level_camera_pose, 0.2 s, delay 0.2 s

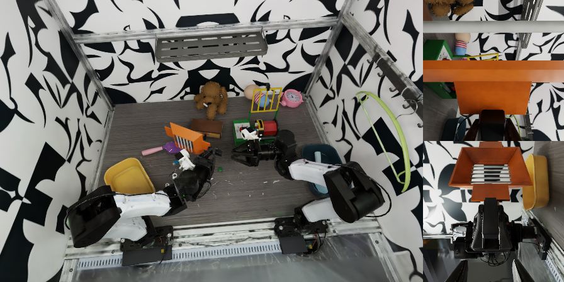R 72 704 411, -100 1 -7, 1 100 -1, 41. L -10 704 424, 43 1 90, 0 -100 1, 20. Camera 940, -2 83 56, 100 2 0
R518676353400501493501600499041 L497676356543501590500400501020

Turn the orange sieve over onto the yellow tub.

R509676355400500494500600500041 L497676356543501590500400501000
